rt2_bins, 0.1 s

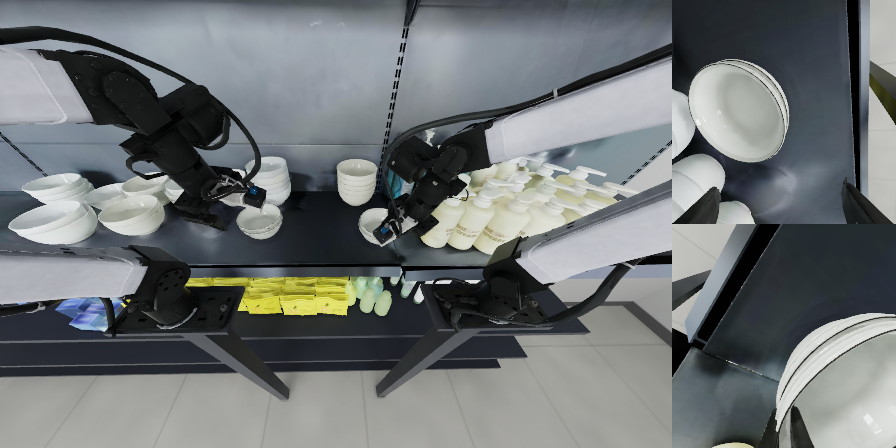R 176 -161 54, 23 16 -96, 76 59 28, 5. L 166 237 131, 30 -7 -95, -93 20 -31, 75. Camera -169 8 394, 74 -2 -67, -2 -100 1

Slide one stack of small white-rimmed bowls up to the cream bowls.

0 130 131 128 129 127 129 255 128 128 128 128 128 128 48
